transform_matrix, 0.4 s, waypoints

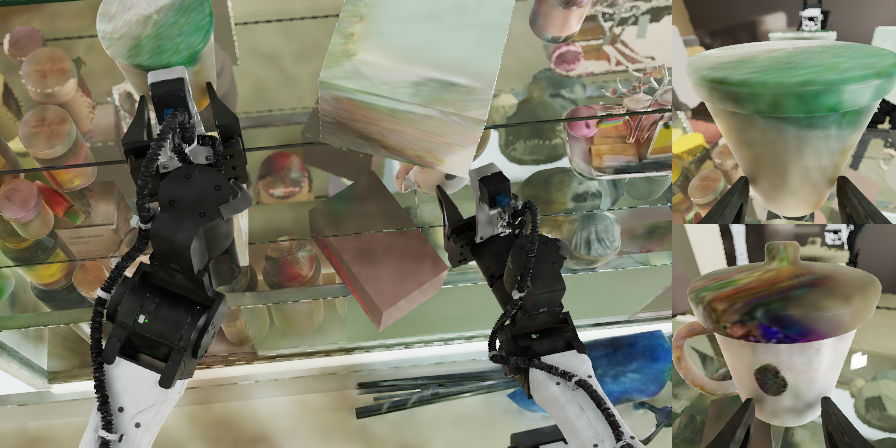R 348 -165 307, 95 27 -17, 28 -96 0, 47. L 355 147 566, 99 12 -11, 12 -99 -1, 61. Camera -72 37 1278, 37 -4 -93, -10 -99 0
right matrix: 0.164 0.275 0.947 0.348 0.042 -0.961 0.272 -0.165 0.986 -0.004 -0.169 0.307; gripper: 0.047
left matrix: 0.111 0.123 0.986 0.355 -0.001 -0.992 0.124 0.147 0.994 -0.015 -0.110 0.566; gripper: 0.061

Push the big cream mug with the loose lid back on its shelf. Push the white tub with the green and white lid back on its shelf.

right matrix: 0.201 0.276 0.940 0.333 0.047 -0.961 0.272 -0.166 0.978 -0.010 -0.206 0.317; gripper: 0.087
left matrix: 0.146 0.048 0.988 0.331 -0.014 -0.999 0.050 0.148 0.989 -0.021 -0.145 0.552; gripper: 0.068
